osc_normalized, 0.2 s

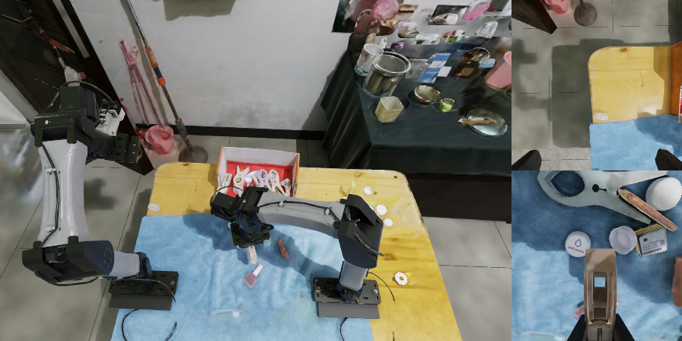R 112 -9 100, -1 -1 -100, 25 -97 1, 19. L 275 351 312, 45 -2 -89, -2 -100 1, 92. Camera -174 -13 923, 55 0 -83, 3 -100 3

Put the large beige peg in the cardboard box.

[0.001, 0.000, -0.004, -0.004, 0.001, 0.000, 0.76, 0.000, 0.000, 0.000, 0.000, 0.000, 0.000, -1.00]
